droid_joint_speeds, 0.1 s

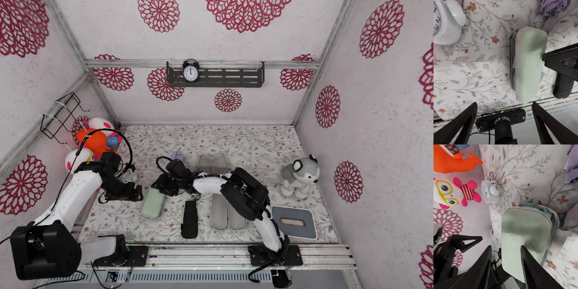R joints 55 121 79 5 -24 75, 257 197 90, 8 83 -56, -7 -55 -83, 46. L joints 4 71 53 -69 10 9, 197 289 120, 6 -16 -99, -11 -98 15, 90. Camera -140 -68 862, 65 -1 -76, 0 -100 0

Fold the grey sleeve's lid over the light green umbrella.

[-0.04, -0.21, -0.14, -0.03, -0.04, -0.01, 0.33, 0.01, 0.00, 0.01, 0.02, 0.02, 0.01, 0.00]
